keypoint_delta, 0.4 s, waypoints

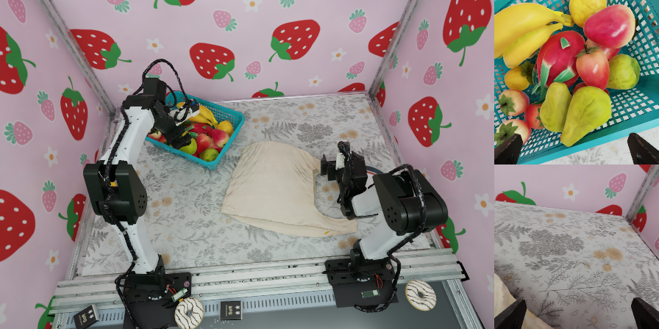R 301 815 557, 4 27 96, 99 -16 1, 92. L -245 729 602, 18 91 38, 61 21 -77, 92. Camera 900, -2 84 54, 100 2 0

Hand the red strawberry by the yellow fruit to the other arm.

R500500500 L531528526537479492605457523
